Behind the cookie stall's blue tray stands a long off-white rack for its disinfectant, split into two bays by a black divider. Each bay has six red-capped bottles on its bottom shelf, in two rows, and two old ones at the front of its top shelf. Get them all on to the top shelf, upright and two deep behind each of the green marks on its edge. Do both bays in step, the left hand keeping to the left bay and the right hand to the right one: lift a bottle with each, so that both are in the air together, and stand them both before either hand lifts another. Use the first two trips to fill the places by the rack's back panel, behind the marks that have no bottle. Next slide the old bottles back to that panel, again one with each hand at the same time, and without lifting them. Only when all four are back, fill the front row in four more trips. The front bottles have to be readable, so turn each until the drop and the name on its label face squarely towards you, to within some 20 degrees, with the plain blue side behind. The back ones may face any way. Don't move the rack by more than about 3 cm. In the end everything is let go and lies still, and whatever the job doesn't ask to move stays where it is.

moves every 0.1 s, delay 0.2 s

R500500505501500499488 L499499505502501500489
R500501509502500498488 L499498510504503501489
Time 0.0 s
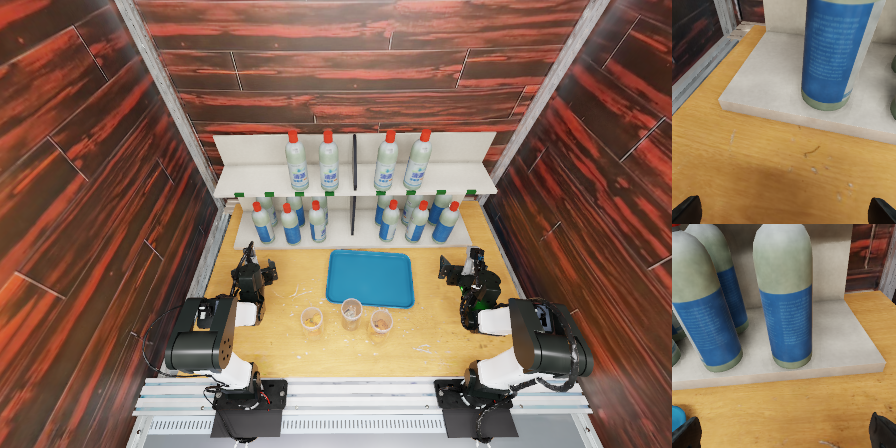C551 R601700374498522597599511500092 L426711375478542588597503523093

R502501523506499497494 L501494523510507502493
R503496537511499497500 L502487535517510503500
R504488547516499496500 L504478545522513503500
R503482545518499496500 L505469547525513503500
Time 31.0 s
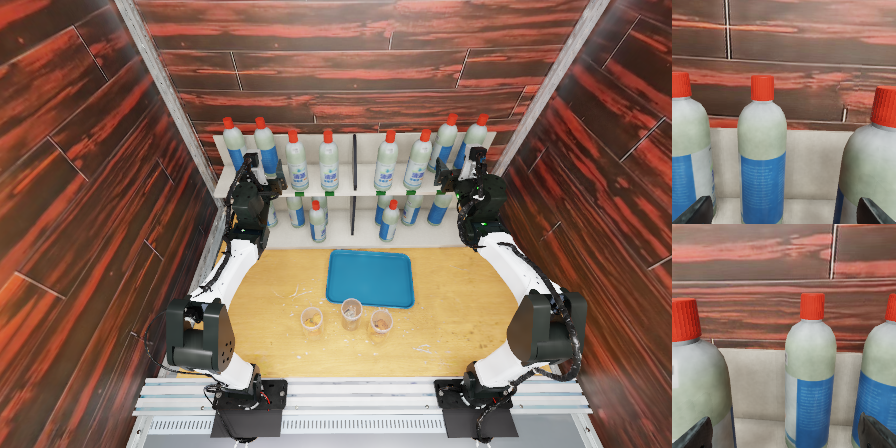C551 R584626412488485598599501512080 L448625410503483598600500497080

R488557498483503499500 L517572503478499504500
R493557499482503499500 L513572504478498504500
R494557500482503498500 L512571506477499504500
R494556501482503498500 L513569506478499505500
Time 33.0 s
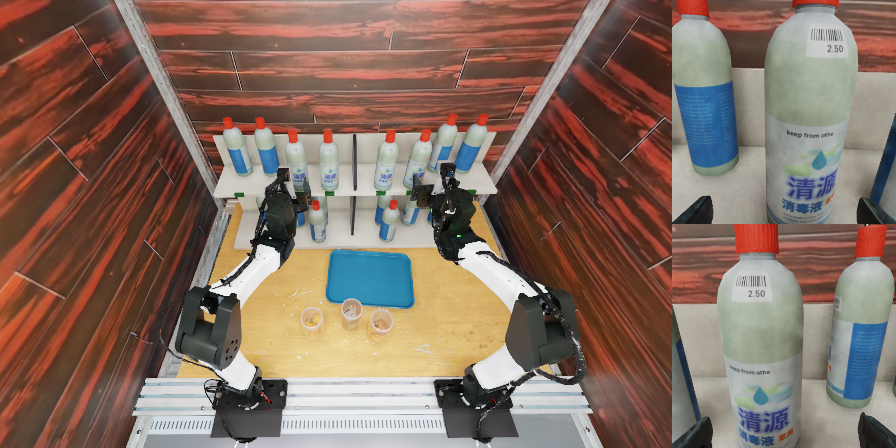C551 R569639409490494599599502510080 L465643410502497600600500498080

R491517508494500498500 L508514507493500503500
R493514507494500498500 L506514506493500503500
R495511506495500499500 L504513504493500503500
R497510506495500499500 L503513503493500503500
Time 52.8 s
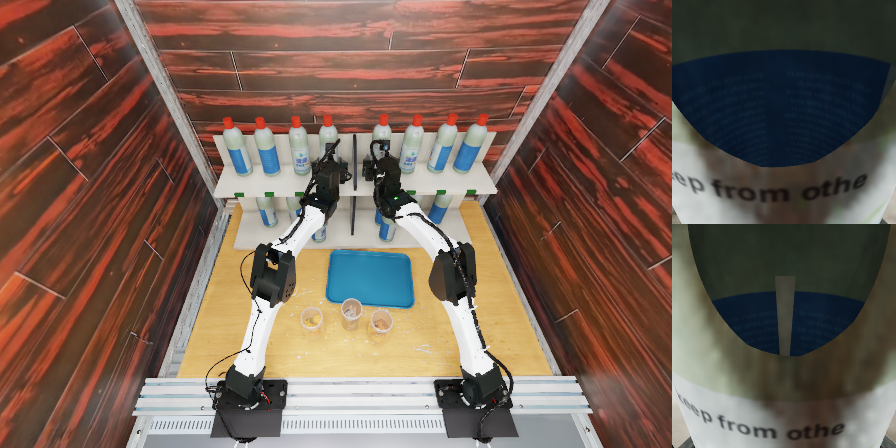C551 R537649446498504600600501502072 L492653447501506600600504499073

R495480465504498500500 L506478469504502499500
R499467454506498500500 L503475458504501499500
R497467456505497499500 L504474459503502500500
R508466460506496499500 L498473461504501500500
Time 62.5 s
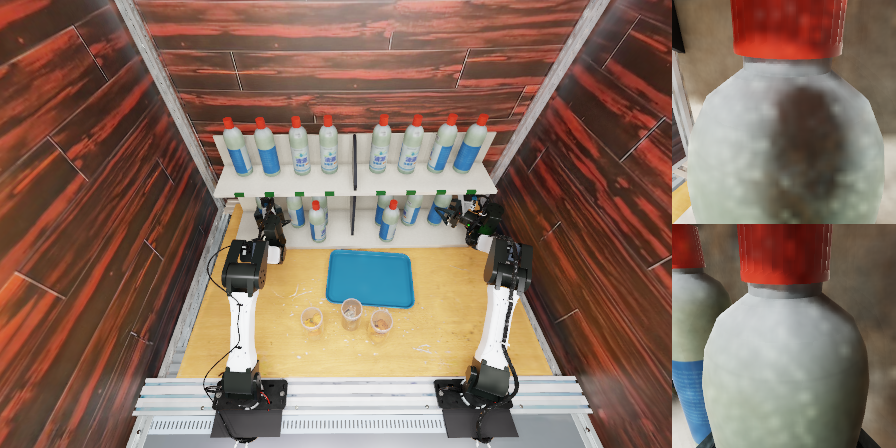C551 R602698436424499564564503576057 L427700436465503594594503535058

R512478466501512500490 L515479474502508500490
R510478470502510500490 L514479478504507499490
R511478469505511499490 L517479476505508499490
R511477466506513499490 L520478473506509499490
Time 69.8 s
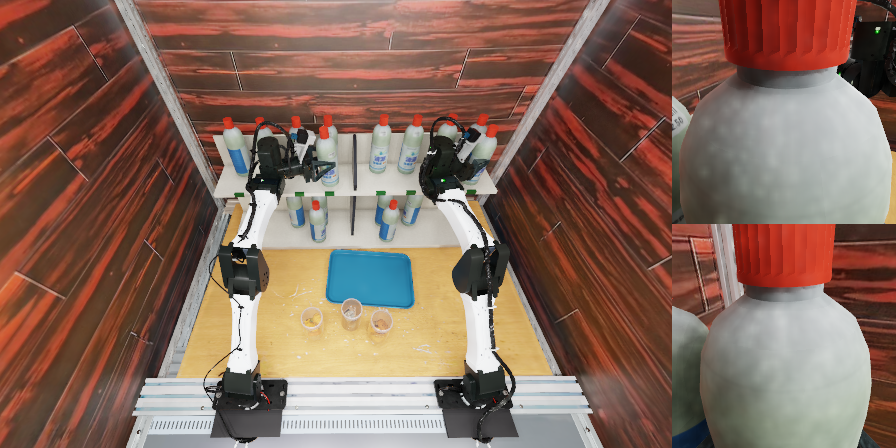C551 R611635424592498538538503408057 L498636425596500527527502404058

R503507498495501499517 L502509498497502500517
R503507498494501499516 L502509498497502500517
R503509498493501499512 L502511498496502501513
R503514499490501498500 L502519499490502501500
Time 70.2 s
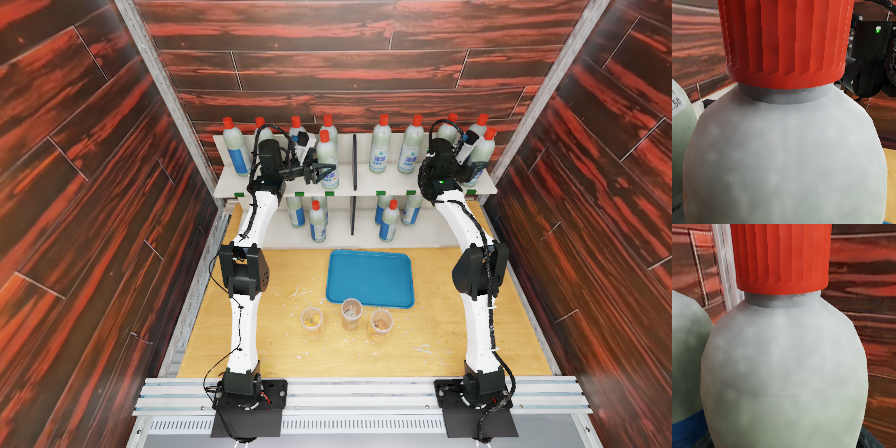C551 R611634424592497538538508408072 L498634425596498527527507404073

R495517497488500498500 L491525500486501502500
R486518494487498497500 L480527500485500502500
R475517488488495497500 L468525496486500502500
R467514484489493497500 L460522494487499501500
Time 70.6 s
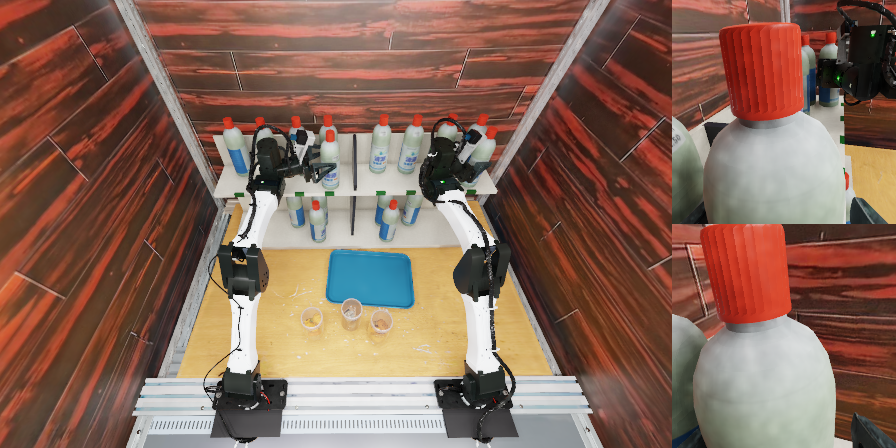C551 R610633423592497538538508408073 L498633424597497526526509404073

R469516483491488498500 L463522493488496501500
R474519484492483498500 L471522493489493501500
R478527485493478497500 L488527489489489501500
R478530487494474497500 L498531486489484500500
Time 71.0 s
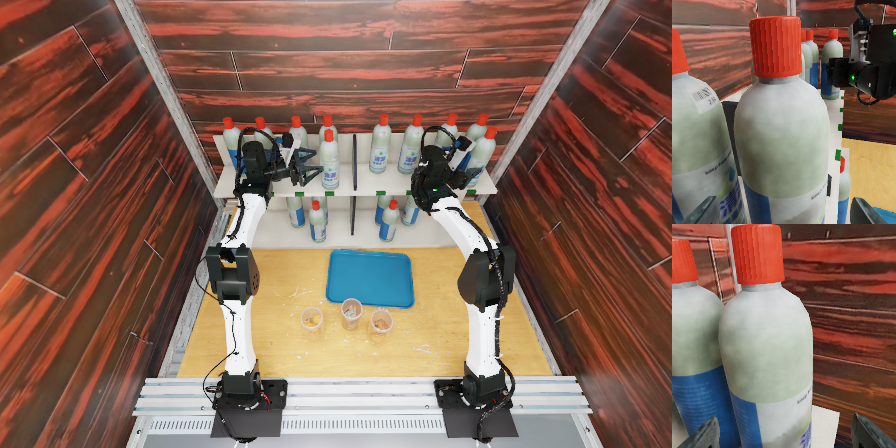C551 R601635415588498547547505412073 L486634421595498530530507405073

R474533489494472497500 L500535485490479500500
R470532490495470497500 L499535486491475501500
R469532490495469497508 L496535489492473501500
R469534490494469497508 L492538491492471502500
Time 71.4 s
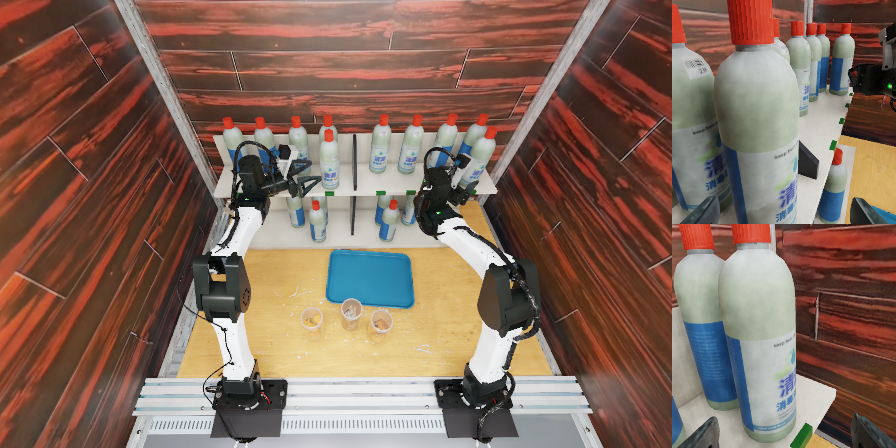C551 R596641407575497566566505425073 L486638412590499544544504410073

R468536492494469497500 L491542493491470502500
R467539493494469496500 L491546493491469502500
R469544496494469496500 L490549494490469502508
R473547498494470496500 L489551494490469502508
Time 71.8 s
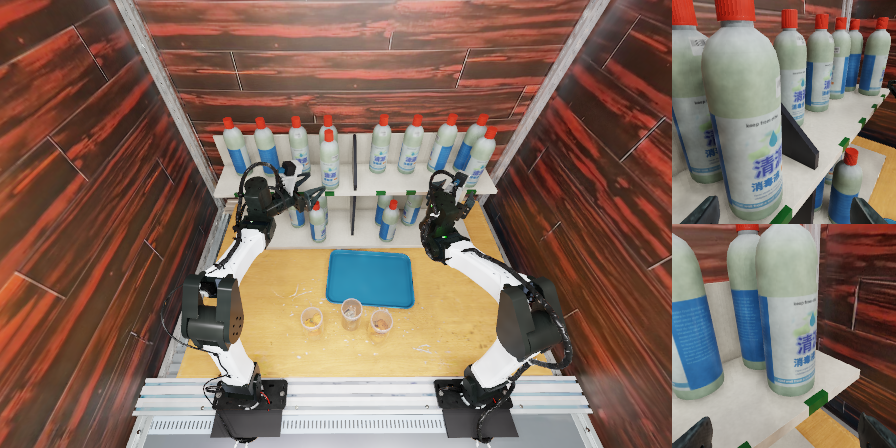C551 R590647401554496584584506446080 L486642405576498565565504424073

R473548502494470496500 L487554498490469502505
R471549504494469496500 L487557500490468503500
R470551506494469496500 L486561504489468503500
R467552506495468496500 L486564506489468503500
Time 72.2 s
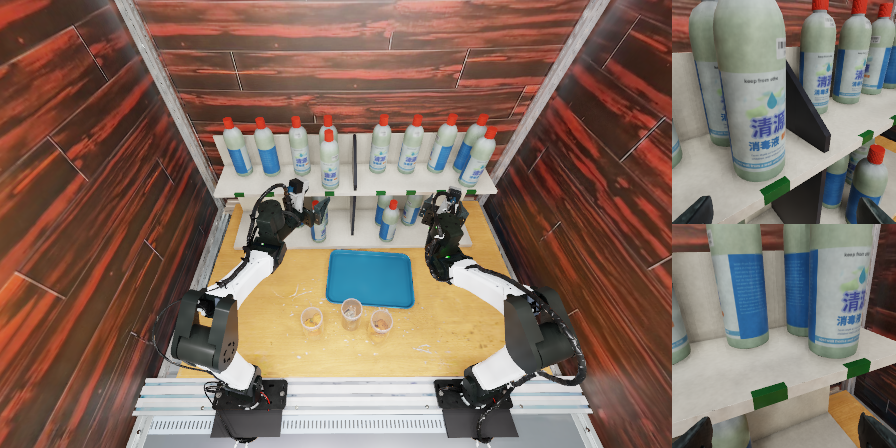C551 R584657399529496596596504471080 L486650400557498582582502443080

R466556506494468496500 L484565508489468503500
R465563507493468496500 L484570511488468503500
R465566506492468495500 L485578513486468503500
R473553503493476496500 L485570510486476504500
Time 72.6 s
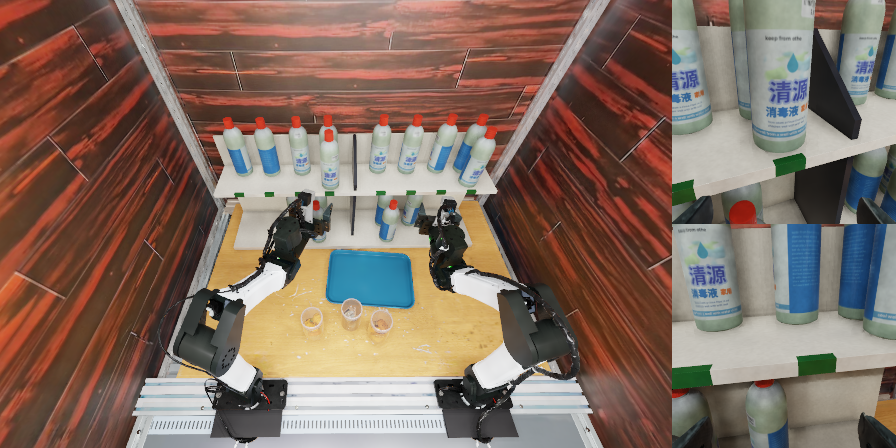C551 R577666401502494600600504498080 L486657400533497594594501467080

R473551501493476496500 L485569507486476504500
R473552500494475497500 L486568506487475504500
R472561501493472496500 L491576507487473504500
R472569501492471496500 L495583507486473505500
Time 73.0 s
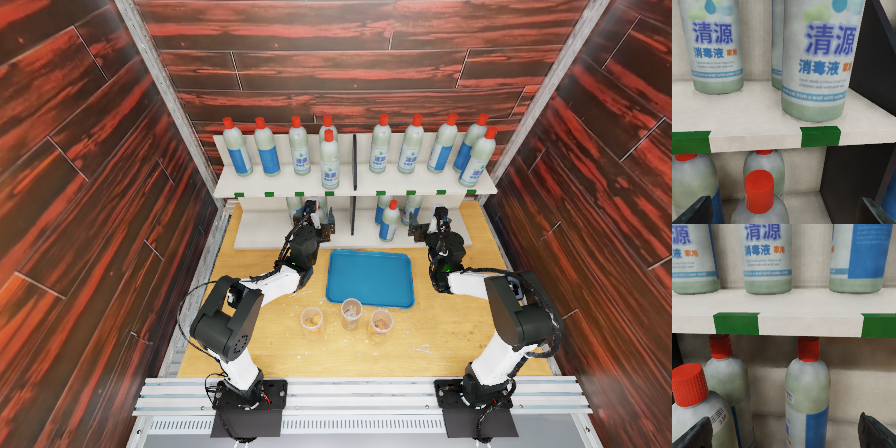C551 R571674402479492598598503521080 L484667402511499599599498489080

R471563499493471496500 L493577506488473505500
R476546498495477497500 L489559503490479504500
R479536498496481498500 L489553501492482504500
R482532498496484498500 L489550500492484505500
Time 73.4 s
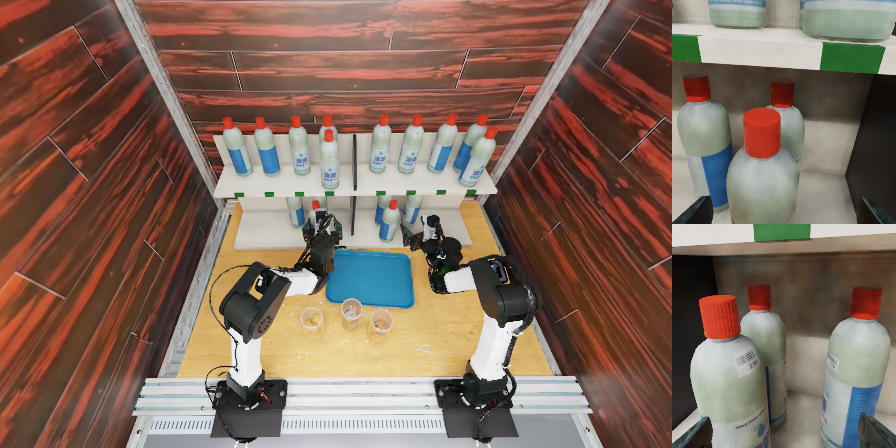C551 R565689404457497590590502543080 L486684403490505599599498510080

R485537500494485498500 L494553500492486506500
R489540499492489497500 L496553498490489507500
R491539499491491497500 L495549498490491507500
R492537499492492498500 L495545498490492507500
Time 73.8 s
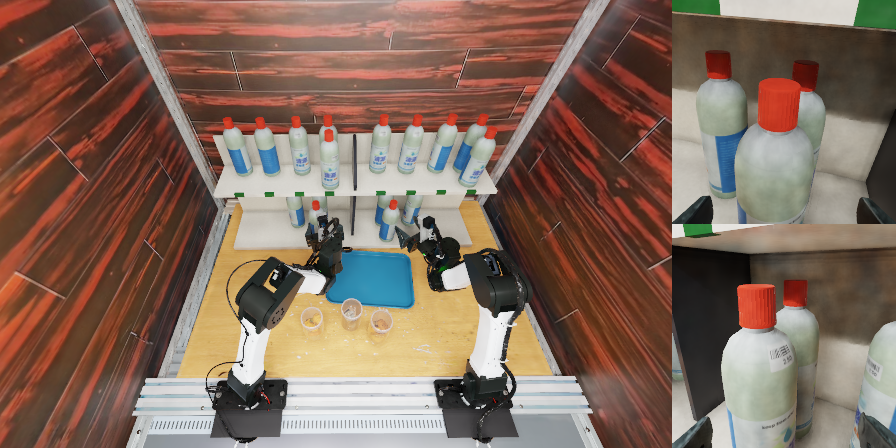C551 R561690405445493583584500555080 L485689404478503598597495522080

R494537500492493498500 L496544499490494507500
R495538499491494498500 L497546498489495508500
R496538499490494498500 L497547498489495508500
R497535499491495498500 L497544498488496508500
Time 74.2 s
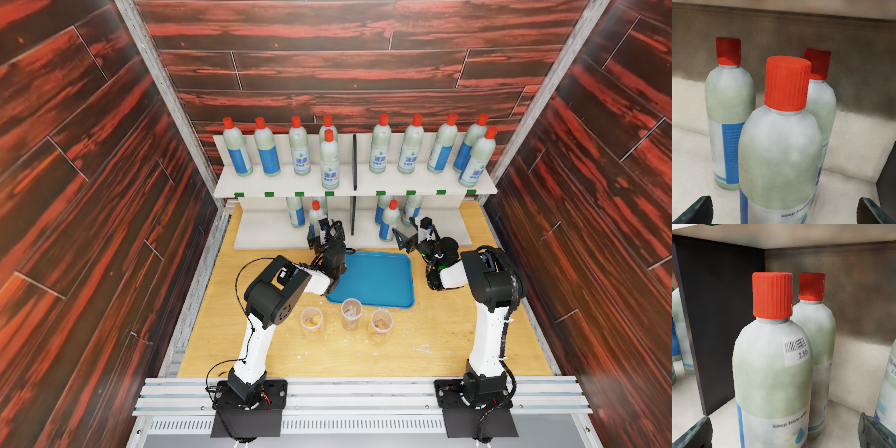C551 R559692405441493580580499560080 L484692404473501596596493527080

R497536500490496498500 L498544498488496508500
R498538500490496498500 L498544499488497509500
R498537499490497498500 L498544499488497509500
R499536499490498498500 L497544498487498510500
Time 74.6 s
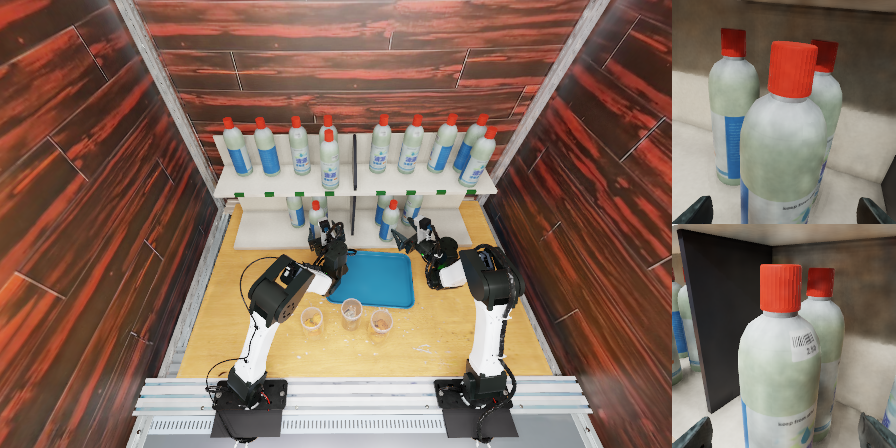C551 R558693405438492578578499562080 L484693405470501595595492530080

R500534498490498498500 L497541497488499510500
R500534498490498498500 L497538497488499509500
R500534499490499498500 L497539497488499509500
R500534499489499498500 L498540497487499510500
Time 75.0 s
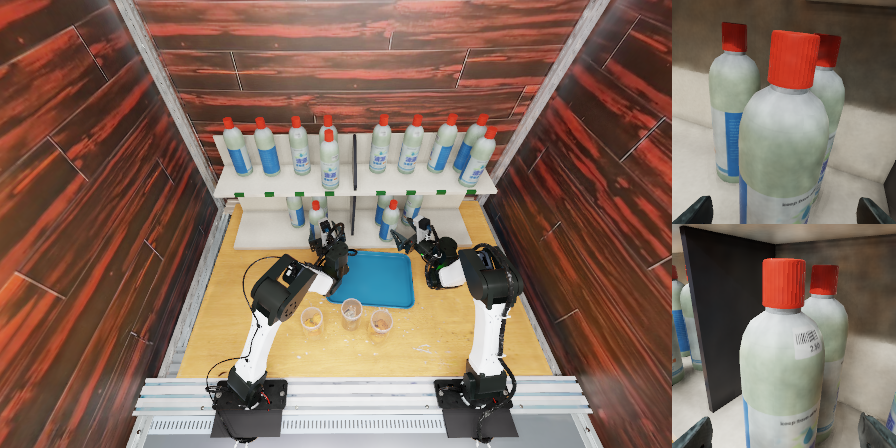C551 R557693405437492577578499563080 L484694405469500595595491531080

R501530499490499498500 L498537497487499509500
R501521499493499498500 L498528497490500508500
R501513499496500499500 L498517497493500506500
R500507499 L498511498495500504500
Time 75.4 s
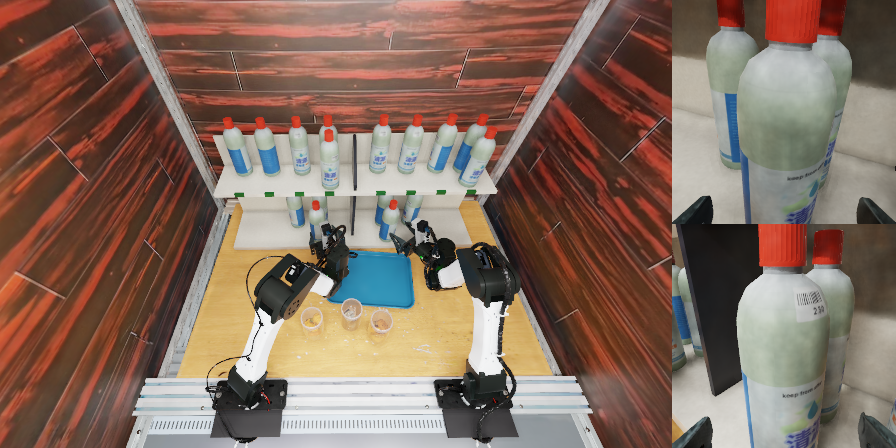C551 R558700405436498577577502564080 L484701404468506595595499532080

R499503499 L498508498496500503500
L499505498498500502500
L499502499
hold
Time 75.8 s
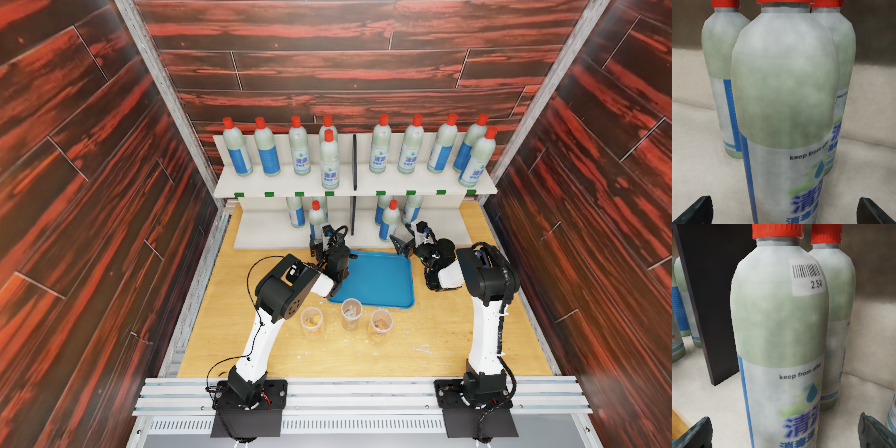C551 R558702405436500577577503564080 L483704404468509594595503532080

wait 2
R494502503 L496501506502500500500
R487505506 L492503512504499501500
R482505515500499500500 L490504521505499501500
R477502523 L489499529507500501500
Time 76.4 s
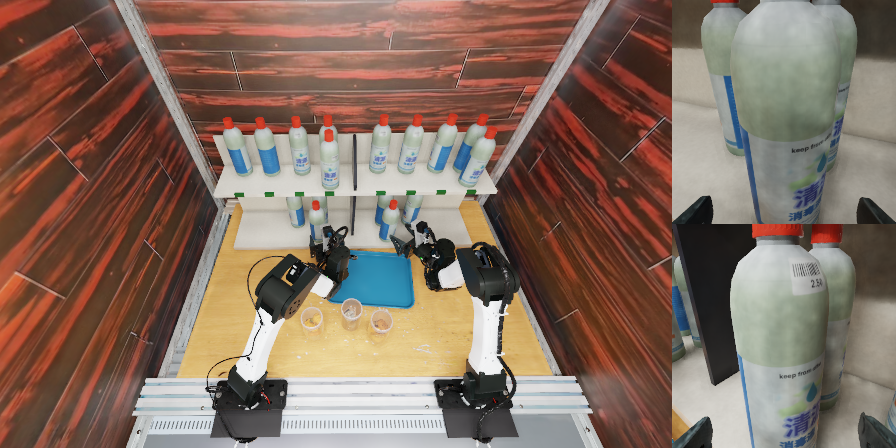C551 R557703405436501577577503564080 L483706404468508594595505532080

R480497525 L490490530508500499500
R484497523 L492485527508501498500
R489499518 L496484521506502498500
R491499515 L497486518505502498500
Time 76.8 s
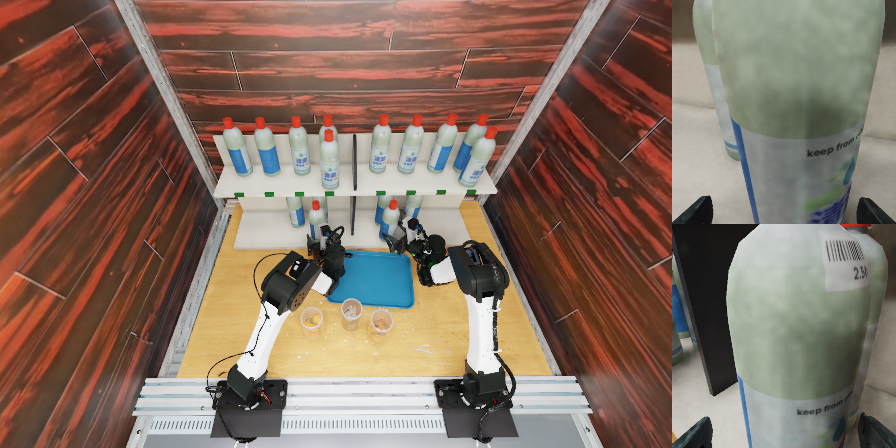C551 R550703411434500575575502566080 L479709410465505594594506534080

R493499512 L497489515504502498500
R493498510 L497491513503501499500
R494498509 L498492511502501499500
R495498507 L498492510502501499500
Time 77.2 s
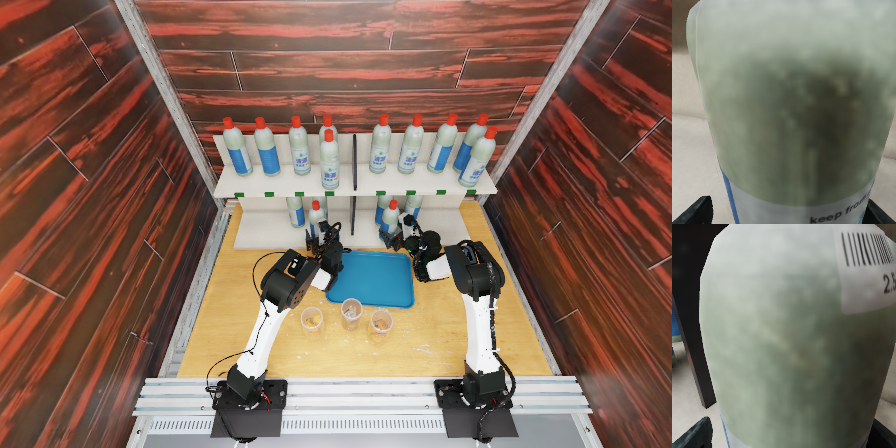C551 R548704414435500576576503565080 L478707414466503594594505534080

R497498506500501500465 L499493509502501498466
R498498505501501500465 L499494508502501499466
R497497505501501500482 L499495507502501499481
R497498504501500500489 L498495507502500499489
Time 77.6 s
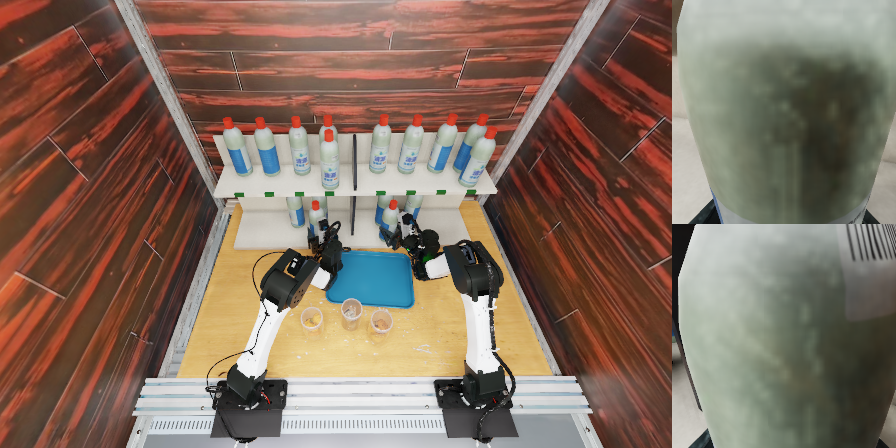C551 R548704415436501577577503564058 L479707415467503594594505533059

R501481503501500500489 L498479506502500499489
R506465503501501500489 L499463504502501499489
R507461496501503500490 L496460500502502499490
R505458491503504501490 L493457496503504498490
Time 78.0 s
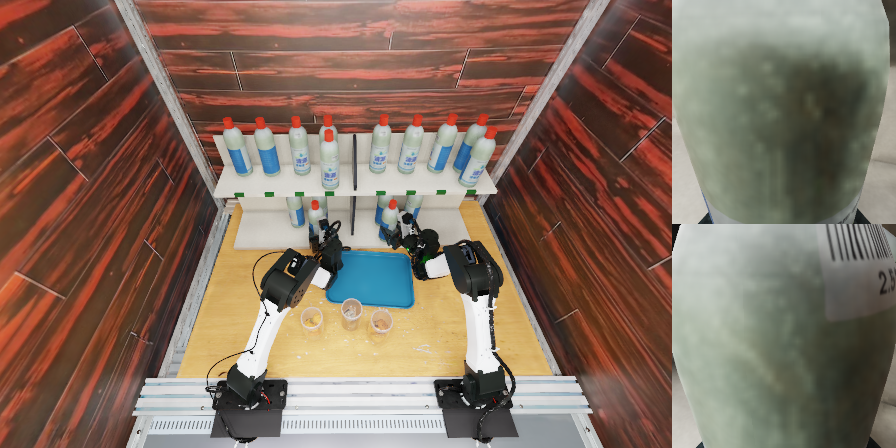C551 R548704416436502577577504564058 L479707415467504594594506532058

R509453479507509502490 L487455486507508497490
R515447471510514503490 L483452479510512495490
R512447477512511503490 L487452484512510494490
R516431479515516503490 L484440482514514493490
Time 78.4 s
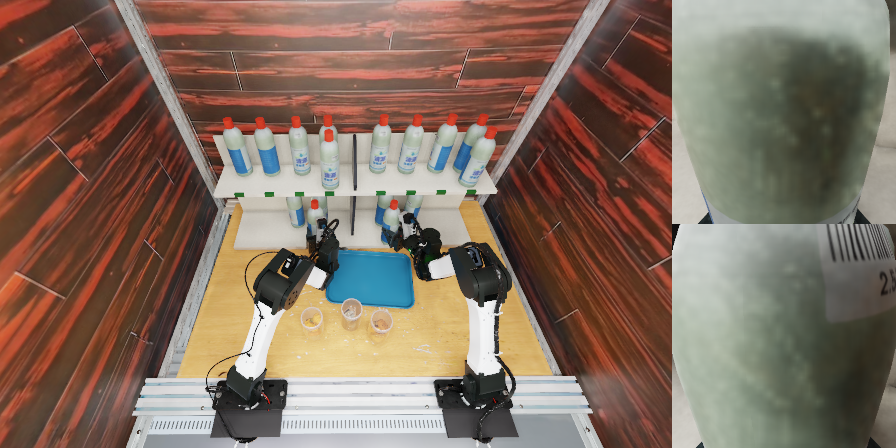C551 R551704409441511580581507558058 L475706411474510596596512525058

R523415481517521503490 L481428478515519492490
R521416485518518504490 L486429480515516492490
R514419496521512505490 L494429492518510491490
R517412501521515505490 L500417496520514490490
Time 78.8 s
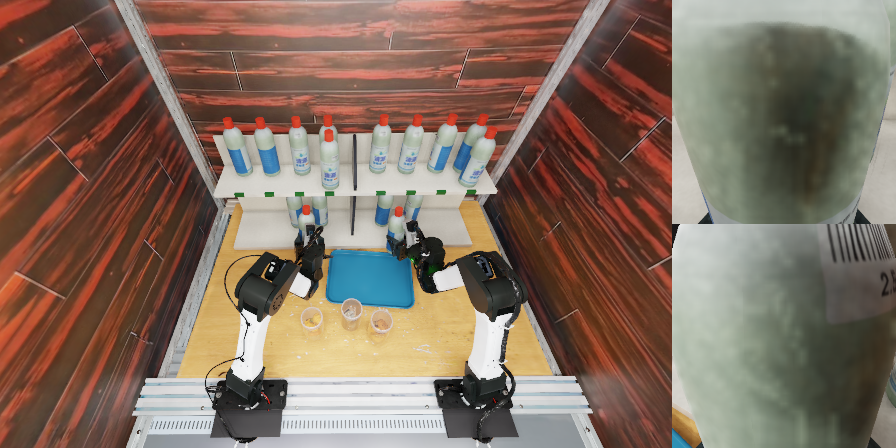C551 R555700400454518587589506546058 L466705403485516598598513512058

R515424500519512505490 L505425495519514491490
R511425499519509505490 L503427495519510491490
R506428501521505506490 L502431501520505491490
R512420497520511505490 L496424493518510492490
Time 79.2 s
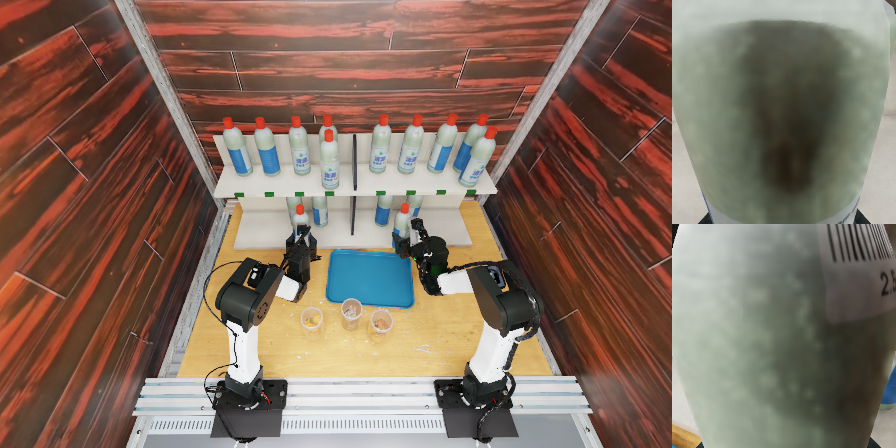C551 R558694400463517591593503537058 L465699402496516599599510503058

R510423497519509505490 L496426493518510492490
R508422497521507505490 L496425494519507492490
R506426500522504506490 L501429500521504491490
R513418499520511505490 L500421496519510492490
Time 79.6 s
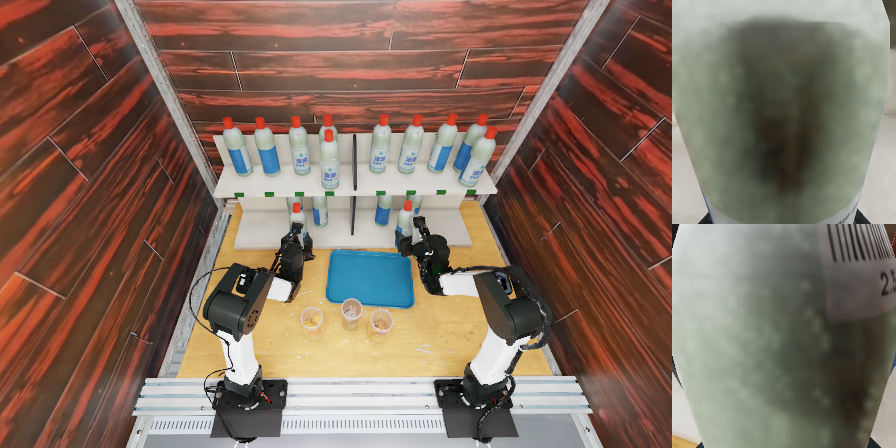C551 R560690399469518594595502531058 L462695400501517598600508498058

R511420499519510505490 L500423496518510492490
R509419500521508506490 L500422496520507492490
R505422503523505507490 L502428499521504492490
R512411503522511506490 L499421495519510493490
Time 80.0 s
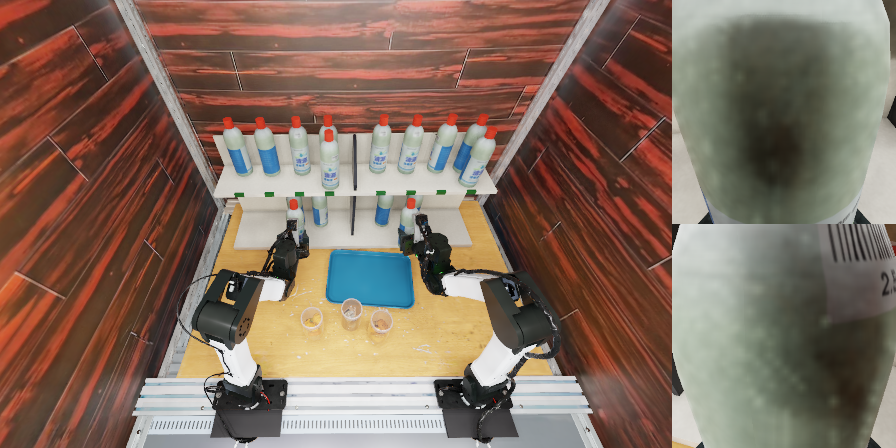C551 R562687398476520595597500524058 L461691399507518598599506492058

R511411502522510506490 L499424495518509493490
R509410503523508507490 L498421496520507493490
R505413504525505508490 L503425498522504493490
R503421504524504507490 L507434499521504493490
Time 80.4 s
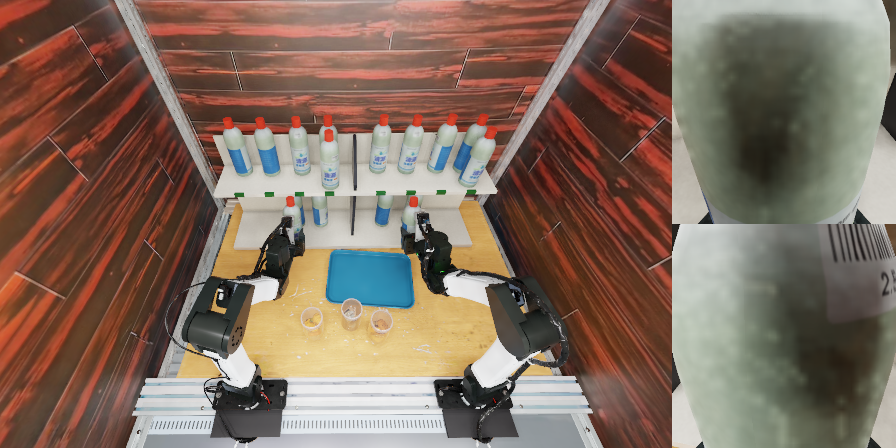C551 R564685397483522596598498518058 L460687398512520597599505487058

R502426503523503507490 L506437500520503494490
R501425503523502507490 L505435500521502494490
R501427503523501507490 L503436500521502494490
R509418501520509506490 L497422499519507494490
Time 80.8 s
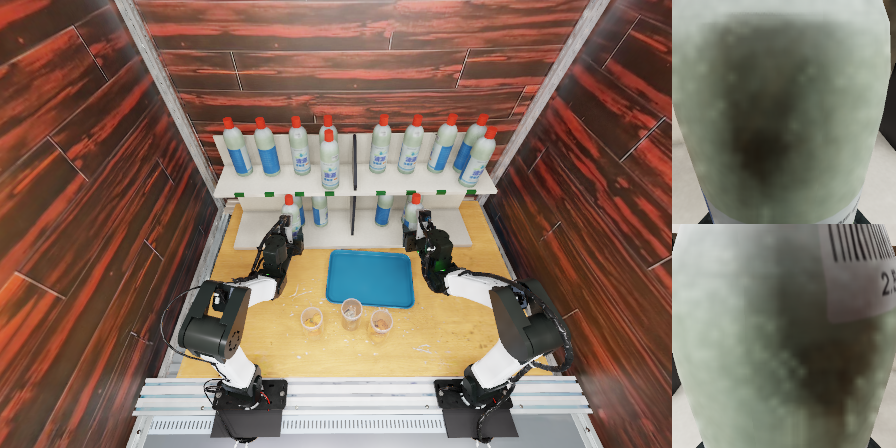C551 R565681398485519597599498516058 L461686398515519597599504484058

R517418500516516504490 L491413498516514494490
R516440499511514503490 L491430499512512496490
R521450499505518502490 L491438498507515498490
R525463500499521500490 L495452498501519500490
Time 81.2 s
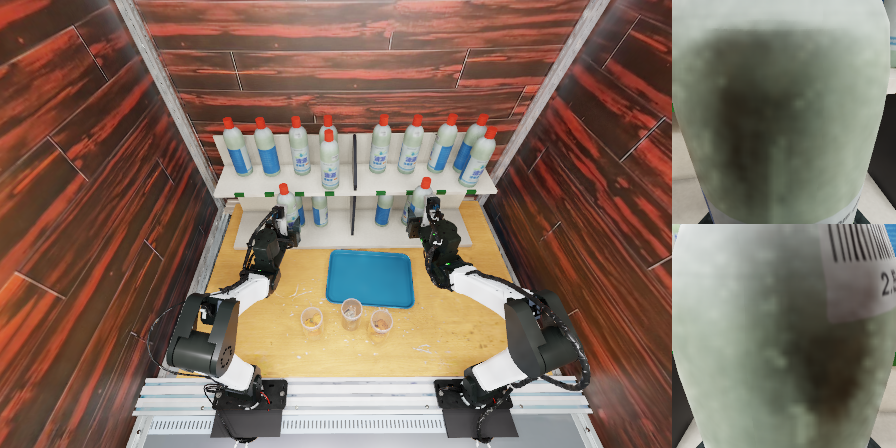C551 R567656398494501600600500506058 L457663398523504597597501477058

R528465504496524500490 L497457500496524501490
R530459505497526500490 L493451501496525501490
R530461510498525500490 L494452506498523500490
R528469515498523500490 L497459510499523500490
